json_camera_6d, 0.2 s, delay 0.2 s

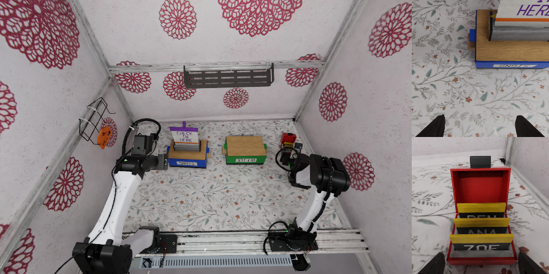R 496 94 1009, 19 -49 85, 98 15 -13, 72. L -214 107 774, 6 8 99, 100 4 -7, 72. Camera 888, -3 -63 -77
{"right": {"position": [0.496, 0.094, 1.009], "rotation": [0.065, -0.860, -0.506, 0.980, 0.150, -0.129], "gripper": 0.072}, "left": {"position": [-0.214, 0.107, 0.774], "rotation": [0.043, -0.996, 0.077, 0.997, 0.038, -0.066], "gripper": 0.072}}

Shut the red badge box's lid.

{"right": {"position": [0.492, 0.044, 0.928], "rotation": [-0.001, -0.846, -0.533, 0.985, 0.092, -0.147], "gripper": 0.067}, "left": {"position": [-0.214, 0.107, 0.773], "rotation": [0.043, -0.996, 0.077, 0.997, 0.038, -0.066], "gripper": 0.072}}
